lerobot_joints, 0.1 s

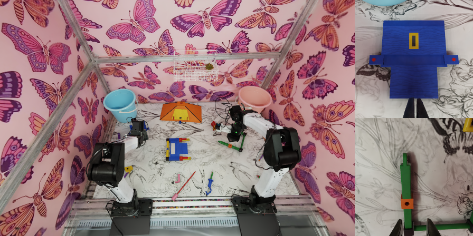R joints 7 107 77 -57 1 -56, 350 -262 74, 5 1 -100, 88 -46 4, 24. L joints -5 97 47 -1 -15 -17, 405 319 58, 62 21 -75, 33 -94 0, 2. Camera -118 65 872, 63 0 -78, -2 -100 -2
{"right_j1.pos": 7.2, "right_j2.pos": 107.1, "right_j3.pos": 77.4, "right_j4.pos": -57.1, "right_j5.pos": 0.7, "right_j6.pos": -55.7, "right_grip.pos": 26, "left_j1.pos": -4.7, "left_j2.pos": 97.3, "left_j3.pos": 46.8, "left_j4.pos": -0.7, "left_j5.pos": -14.9, "left_j6.pos": -17.4, "left_grip.pos": 3}

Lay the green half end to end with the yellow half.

{"right_j1.pos": 6.5, "right_j2.pos": 107.3, "right_j3.pos": 76.9, "right_j4.pos": -60.1, "right_j5.pos": 1.2, "right_j6.pos": -55.9, "right_grip.pos": 26, "left_j1.pos": -4.7, "left_j2.pos": 97.3, "left_j3.pos": 46.8, "left_j4.pos": -0.7, "left_j5.pos": -14.9, "left_j6.pos": -17.4, "left_grip.pos": 3}
